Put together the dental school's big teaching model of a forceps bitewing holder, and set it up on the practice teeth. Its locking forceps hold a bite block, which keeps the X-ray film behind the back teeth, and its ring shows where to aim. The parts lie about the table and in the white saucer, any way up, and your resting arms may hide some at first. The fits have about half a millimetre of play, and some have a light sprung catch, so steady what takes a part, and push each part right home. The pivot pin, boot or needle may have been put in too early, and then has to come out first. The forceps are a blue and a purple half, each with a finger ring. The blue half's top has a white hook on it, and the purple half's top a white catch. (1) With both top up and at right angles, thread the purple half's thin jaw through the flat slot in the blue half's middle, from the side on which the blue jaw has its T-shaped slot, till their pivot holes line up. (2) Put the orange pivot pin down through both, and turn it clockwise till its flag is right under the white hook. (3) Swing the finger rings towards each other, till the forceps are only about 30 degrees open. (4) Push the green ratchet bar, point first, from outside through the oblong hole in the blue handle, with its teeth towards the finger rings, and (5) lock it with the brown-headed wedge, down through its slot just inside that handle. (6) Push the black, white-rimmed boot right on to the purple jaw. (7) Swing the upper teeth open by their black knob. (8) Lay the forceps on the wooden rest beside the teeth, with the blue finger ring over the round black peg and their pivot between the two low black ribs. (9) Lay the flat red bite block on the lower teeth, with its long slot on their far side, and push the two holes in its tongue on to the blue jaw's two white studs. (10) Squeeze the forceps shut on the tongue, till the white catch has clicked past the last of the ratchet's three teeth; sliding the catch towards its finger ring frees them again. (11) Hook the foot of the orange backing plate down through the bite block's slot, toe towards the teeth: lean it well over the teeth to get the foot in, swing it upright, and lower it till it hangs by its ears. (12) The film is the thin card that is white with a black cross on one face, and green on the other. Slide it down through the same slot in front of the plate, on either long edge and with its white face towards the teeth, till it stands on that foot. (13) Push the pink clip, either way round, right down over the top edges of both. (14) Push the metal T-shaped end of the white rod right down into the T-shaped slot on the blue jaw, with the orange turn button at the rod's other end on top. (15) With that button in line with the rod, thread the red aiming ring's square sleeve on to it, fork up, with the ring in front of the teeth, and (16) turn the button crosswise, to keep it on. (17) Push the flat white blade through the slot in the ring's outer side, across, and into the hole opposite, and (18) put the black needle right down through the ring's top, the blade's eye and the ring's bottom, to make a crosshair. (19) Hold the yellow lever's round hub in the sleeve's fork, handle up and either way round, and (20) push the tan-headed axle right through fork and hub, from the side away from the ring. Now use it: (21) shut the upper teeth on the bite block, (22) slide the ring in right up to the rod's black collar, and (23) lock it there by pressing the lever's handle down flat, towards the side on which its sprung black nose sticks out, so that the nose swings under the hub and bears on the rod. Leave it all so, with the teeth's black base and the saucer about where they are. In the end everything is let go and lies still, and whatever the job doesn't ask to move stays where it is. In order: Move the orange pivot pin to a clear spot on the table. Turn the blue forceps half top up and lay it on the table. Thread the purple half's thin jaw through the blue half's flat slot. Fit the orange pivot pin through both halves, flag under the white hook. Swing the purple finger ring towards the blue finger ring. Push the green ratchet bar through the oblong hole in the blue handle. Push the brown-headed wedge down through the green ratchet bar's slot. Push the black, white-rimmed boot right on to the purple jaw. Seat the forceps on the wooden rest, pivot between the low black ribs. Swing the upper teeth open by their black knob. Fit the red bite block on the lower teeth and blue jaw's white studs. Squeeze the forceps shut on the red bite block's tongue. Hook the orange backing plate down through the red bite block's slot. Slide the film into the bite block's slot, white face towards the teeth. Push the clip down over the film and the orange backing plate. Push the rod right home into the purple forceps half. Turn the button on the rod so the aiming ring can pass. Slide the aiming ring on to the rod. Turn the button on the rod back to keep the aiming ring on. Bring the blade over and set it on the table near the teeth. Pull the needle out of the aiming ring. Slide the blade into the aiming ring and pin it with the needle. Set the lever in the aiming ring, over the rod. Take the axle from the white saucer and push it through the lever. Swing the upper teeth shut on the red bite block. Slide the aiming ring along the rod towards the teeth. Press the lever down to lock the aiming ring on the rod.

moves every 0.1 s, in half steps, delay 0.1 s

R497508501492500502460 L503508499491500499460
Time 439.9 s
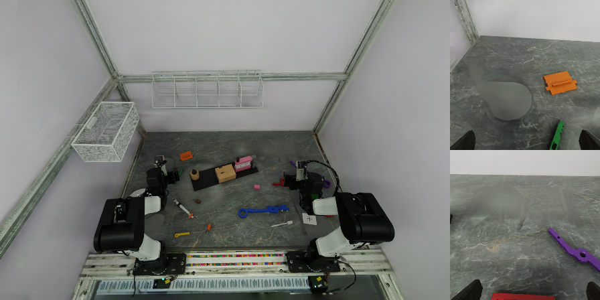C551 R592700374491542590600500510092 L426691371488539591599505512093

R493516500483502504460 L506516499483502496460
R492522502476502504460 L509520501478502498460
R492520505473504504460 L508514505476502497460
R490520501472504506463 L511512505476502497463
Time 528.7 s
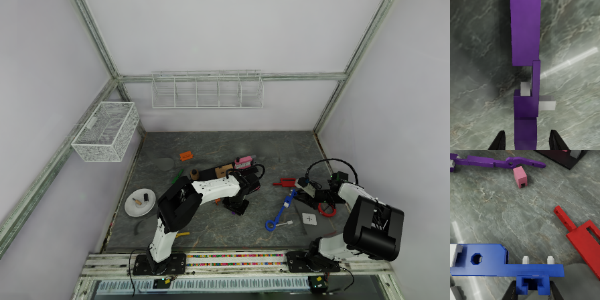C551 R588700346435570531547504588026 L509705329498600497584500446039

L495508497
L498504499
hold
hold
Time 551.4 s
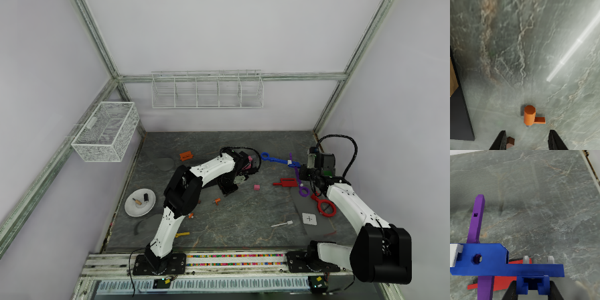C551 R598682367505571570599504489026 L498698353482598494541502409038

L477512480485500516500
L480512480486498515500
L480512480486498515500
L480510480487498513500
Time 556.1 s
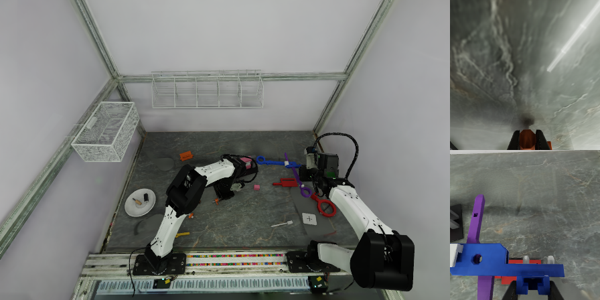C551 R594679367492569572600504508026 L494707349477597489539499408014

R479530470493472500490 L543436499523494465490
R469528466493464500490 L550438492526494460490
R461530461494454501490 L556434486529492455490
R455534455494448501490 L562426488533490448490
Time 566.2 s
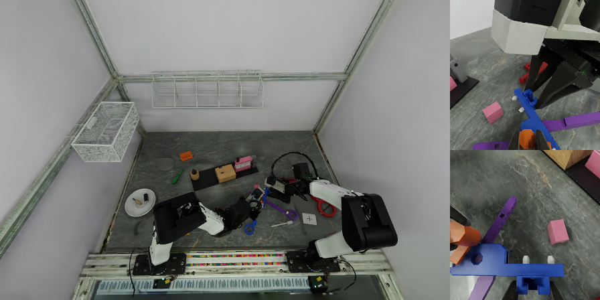C551 R557703351434573517526502596026 L535695337567531567569508428014

R484490492497496508490 L480462494498500503490
R490494494 L486444496501500498490
R495498497 L491452496
R511502509504504493490 L489476498
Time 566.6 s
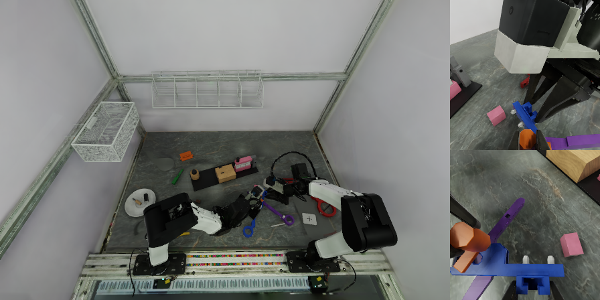C551 R551701347425566509519509598026 L535687337570527566567506426014

R531514522506510483490 L478510500497496508490
R533516523507510481490 L473522502495494511490
R531516522507510481490 L472522503497492512490
R528518520507508481490 L471522505497490512490
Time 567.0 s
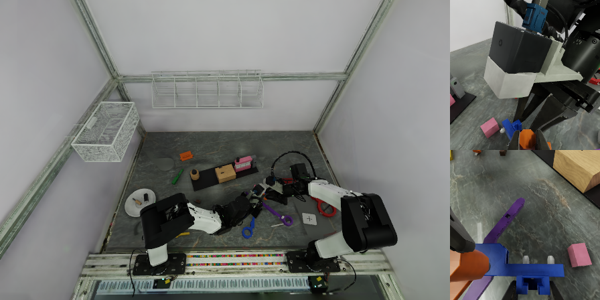C551 R552700347425565510520509597026 L536685336572526565566505425014

R521516516506506483490 L471520505498490511490
R517514514507504485490 L473516504497492508490
R512510510505502489490 L481514504498494506490
R509506508504502493490 L489510502
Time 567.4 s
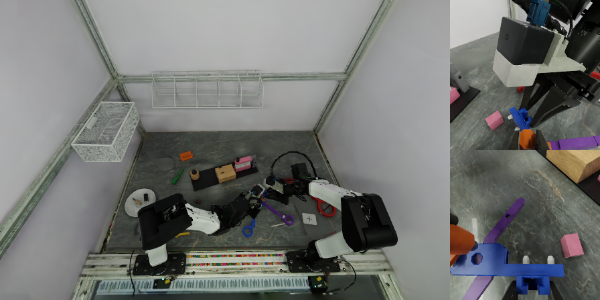C551 R554702349429570512523506597026 L534687336569530566567507426014

R504502505 L496504502
hold
hold
hold
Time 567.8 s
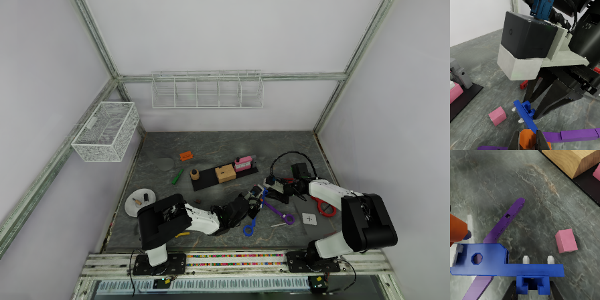C551 R555702349431571514524504597026 L533687336568531567568507427014

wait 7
L502496515503508492490
L503492533506518487490
L489502557506514487490
L481520566507508493490
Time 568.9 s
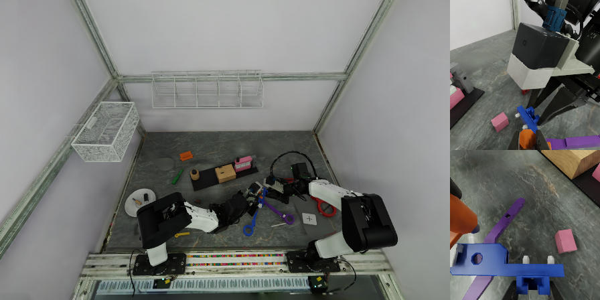C551 R555702350431571514524504597026 L531686342570526566568504426014

L490526541504508498490
L499534516503508499490
L506538502503506499490
L504544491502506501490
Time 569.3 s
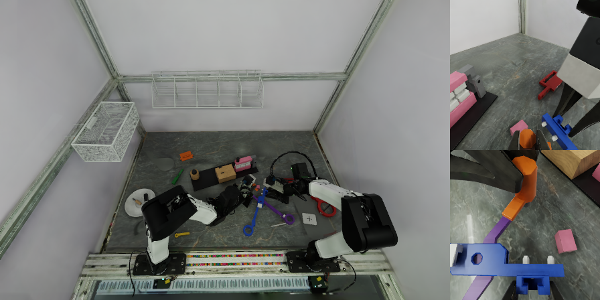C551 R555702350431571514524504597026 L529690349571524567568503427014

L498546485501504506490
L495530478
L497516475
L498510473
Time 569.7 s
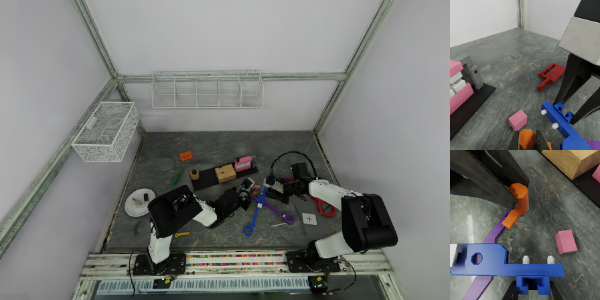C551 R554702349431571514524504597026 L528694346571526566567504426014

L498508473
L496504476
L497498479
L496494483
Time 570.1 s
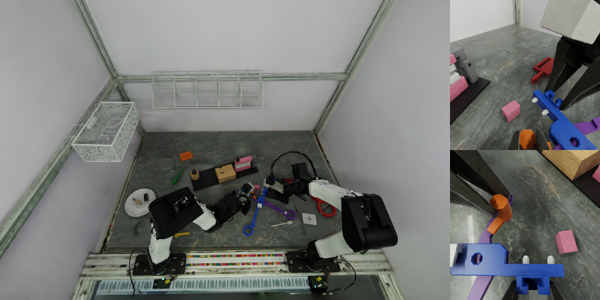C551 R554702349430571514524505597026 L527697342571527565566504425014

L498490485
L497492482503502499490
L497492482
L499492487
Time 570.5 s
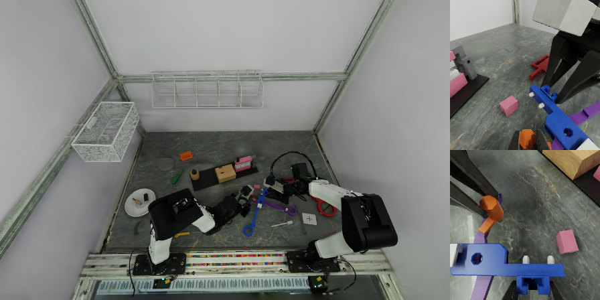C551 R554702349430571513524505597026 L526697340572527564566505425014

L500492493
L502492497
L502492497
L502492497
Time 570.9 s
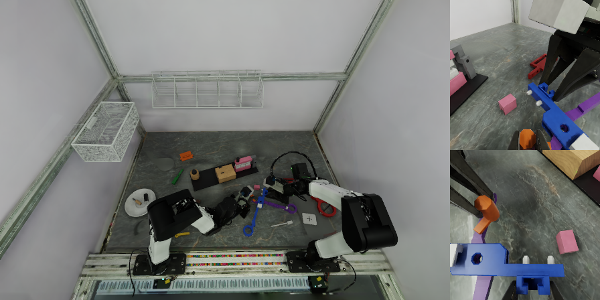C551 R554702349430571513524505597026 L526697340572527564566505425014

L502492497
L502492497
L501496498
hold
hold
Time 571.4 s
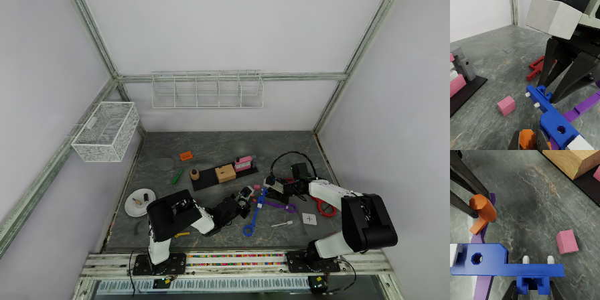C551 R554702349430571513524505597026 L526696339572526564565505425014

hold
hold
L498502496
L497500491499498502490
L495504485498498503490
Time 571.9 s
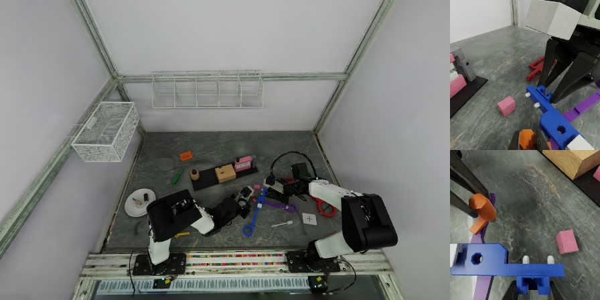C551 R554702349430571513524505597026 L526696339572526564566505425014

L496506481497500505490
L498498489496500507490
L497490498494498506490
L509476501495498504490
